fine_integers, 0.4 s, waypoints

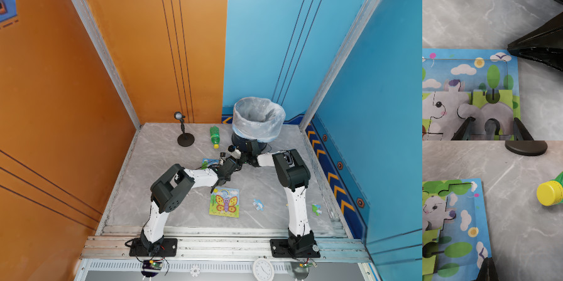R 452 -39 17, 23 83 -50, 96 -26 1, 0. L 371 0 26, 64 -7 -76, -10 -100 1, 39. Camera -122 48 897, 64 1 -77, 1 -100 -1
45157,-3876,1748,-18241,-13996,-10587,0,37126,-41,2634,29100,-1373,10660,3932

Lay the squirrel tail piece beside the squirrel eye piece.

44666,-4271,215,-18768,-13864,-10026,0,36891,217,2061,29117,-1297,10580,3606
